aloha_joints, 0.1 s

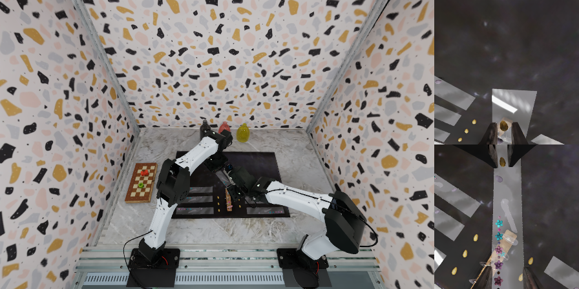R joints 50 90 58 -25 9 13, 271 -22 98, 46 32 -83, 56 -83 0, 31. L joints -33 130 119 -77 0 -72, 371 53 94, 3 -2 -100, 62 -79 3, 14. Camera -122 60 878, 65 -1 -76, 0 -100 1
[-0.585, 2.268, 2.070, -1.348, 0.001, -1.260, 0.15, 0.869, 1.577, 1.013, -0.438, 0.149, 0.225, 0.33]

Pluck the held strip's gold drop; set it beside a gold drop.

[-0.584, 2.268, 2.070, -1.349, 0.001, -1.260, 0.01, 0.869, 1.578, 1.013, -0.438, 0.149, 0.226, 0.22]
